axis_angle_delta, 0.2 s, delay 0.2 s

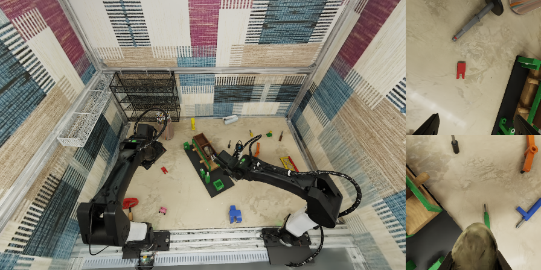R 285 -105 128, 55 -15 -82, -25 -97 2, 39. L 324 274 187, 39 -4 -92, 64 -70 30, 75. Camera -111 61 889, 62 -2 -78, -3 -100 0

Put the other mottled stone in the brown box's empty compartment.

right position: 4.3 4.7 1.2; rotation: 0.20 0.04 0.98 11.1; gripper: 0.0
left position: 0.0 0.0 0.0; gripper: 7.5
